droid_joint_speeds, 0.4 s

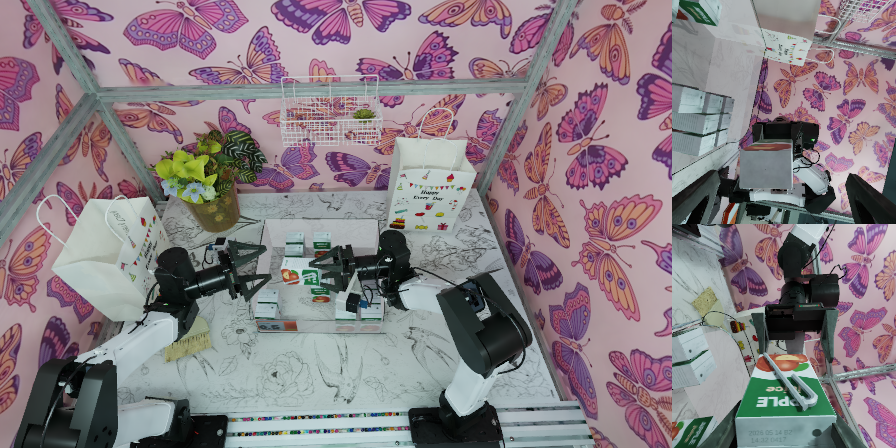R joints 25 99 44 54 -70 -78, 281 -1 225, -8 100 0, 22 2 98, 50. L joints -8 73 31 34 59 -91, 302 116 237, 39 -92 -9, 17 -2 99, 92. Camera -133 -40 919, 62 -1 -78, -3 -100 -1

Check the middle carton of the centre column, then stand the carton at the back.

[0.00, -0.01, 0.01, -0.03, -0.01, -0.02, 0.59, 0.00, 0.00, 0.00, 0.00, 0.00, 0.00, 0.00]
